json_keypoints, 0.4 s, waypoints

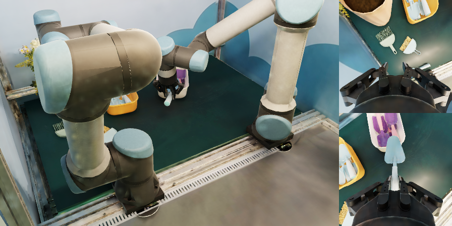R 305 7 131, 25 -23 -94, -68 -74 0, 21. L 331 422 240, 0 0 -100, -50 -87 0, 46. Camera -633 538 830, 70 -40 -59, -49 -87 0
{"right": {"points": [274.6, 34.7, 243.8, 318.5, 21.5, 131.0, 291.0, -8.4, 131.1]}, "left": {"points": [330.2, 421.6, 360.1, 314.3, 393.1, 240.0, 347.0, 450.4, 240.2]}}

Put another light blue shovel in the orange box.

{"right": {"points": [417.0, 127.0, 243.5, 459.2, 124.1, 130.7, 453.0, 104.6, 130.8]}, "left": {"points": [329.9, 421.5, 359.8, 314.0, 392.9, 239.7, 346.8, 450.4, 239.9]}}
